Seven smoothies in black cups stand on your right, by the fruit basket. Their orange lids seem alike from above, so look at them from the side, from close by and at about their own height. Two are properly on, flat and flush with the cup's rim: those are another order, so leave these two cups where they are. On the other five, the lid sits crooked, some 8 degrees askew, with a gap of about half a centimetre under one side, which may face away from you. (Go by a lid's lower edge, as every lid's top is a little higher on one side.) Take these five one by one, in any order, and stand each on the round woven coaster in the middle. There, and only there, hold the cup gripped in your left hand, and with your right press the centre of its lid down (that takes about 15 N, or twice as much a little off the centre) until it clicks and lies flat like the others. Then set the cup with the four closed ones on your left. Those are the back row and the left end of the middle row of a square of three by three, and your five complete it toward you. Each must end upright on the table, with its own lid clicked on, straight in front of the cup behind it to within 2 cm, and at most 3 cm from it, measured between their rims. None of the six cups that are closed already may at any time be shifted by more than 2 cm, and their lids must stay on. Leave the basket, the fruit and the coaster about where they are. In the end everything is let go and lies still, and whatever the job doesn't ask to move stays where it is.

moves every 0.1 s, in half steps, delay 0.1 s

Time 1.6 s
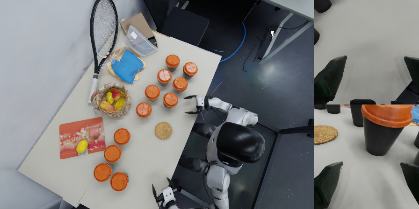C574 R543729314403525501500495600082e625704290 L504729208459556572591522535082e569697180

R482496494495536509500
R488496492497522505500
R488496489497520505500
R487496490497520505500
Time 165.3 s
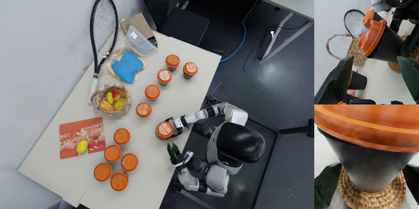C574 R513731275410519460460504592081e597713306 L519712258463509592548587511063e577714201

R552472527502494496500 L502512496512498459513
R555456532505488493500 L502512496512498459509
R539462525505488493500 L502510499507498471505
R518458516505486488500 L502512499507496471500
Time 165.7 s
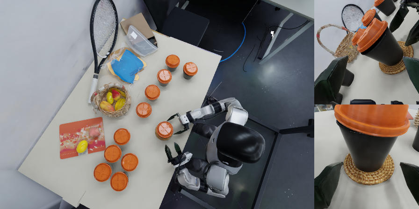C574 R522727280413523457456502590081e604707312 L519714257463510593566573518078e578713201

R506452513509480482500 L503512500509496467500
R503446513514474476500 L502514499512496459500
R501446507514474476500 L502514499512496459500
R495448504515474474500 L502516499512496459500
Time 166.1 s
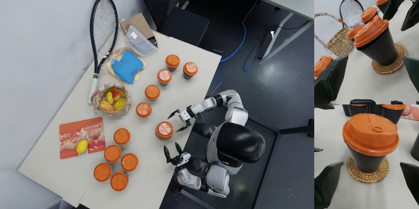C574 R522719282422534448445501583081e600700320 L518715257463512592578558524078e579713201

R493448501517474473500 L503518500512494459500
R490452498516476476500 L503518500512494459500
R492462499515482477500 L503518503510496463500
R491476505512490483500 L503514503507498471500
